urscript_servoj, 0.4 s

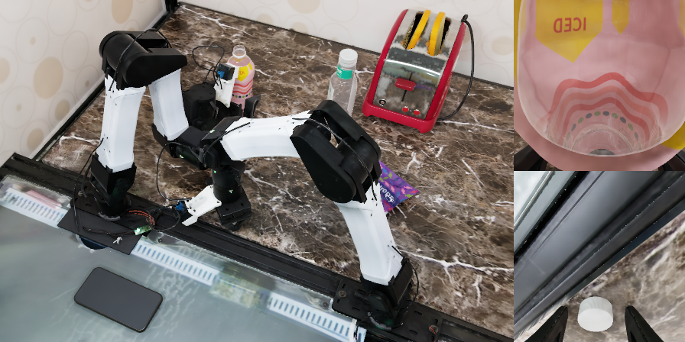R joints 79 117 81 -55 1 -57, 76 61 15, 0 -1 -100, 70 71 0, 53. L joints -27 112 20 81 -19 -3, 381 174 74, 98 -13 -17, -13 -99 -1, 93. Camera -448 -230 929, 57 25 -79, 39 -92 0
servoj([1.3765, 2.0336, 1.4214, -0.9579, 0.0127, -0.9986]) # right
rq_move(113) # right
servoj([-0.4714, 1.9470, 0.3513, 1.4200, -0.3260, -0.0487]) # left
rq_move(3) # left

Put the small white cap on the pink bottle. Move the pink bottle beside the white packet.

rq_move(187) # right
servoj([-0.4714, 1.9496, 0.3514, 1.4280, -0.3258, -0.0487]) # left
rq_move(109) # left
